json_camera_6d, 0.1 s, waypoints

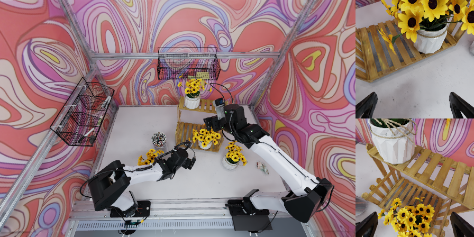R 184 -4 746, -29 -27 92, 94 -28 21, 93. L 55 206 851, 46 -16 87, 82 46 -35, 93. Camera 897, 0 -63 -77
{"right": {"position": [0.184, -0.004, 0.746], "rotation": [-0.200, -0.920, -0.338, 0.936, -0.281, 0.212], "gripper": 0.093}, "left": {"position": [0.055, 0.206, 0.851], "rotation": [0.341, -0.875, -0.343, 0.818, 0.456, -0.351], "gripper": 0.093}}

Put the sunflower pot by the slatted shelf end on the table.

{"right": {"position": [0.149, -0.040, 0.737], "rotation": [-0.207, -0.887, -0.413, 0.900, -0.338, 0.276], "gripper": 0.093}, "left": {"position": [0.085, 0.217, 0.868], "rotation": [0.332, -0.855, -0.399, 0.781, 0.486, -0.392], "gripper": 0.093}}
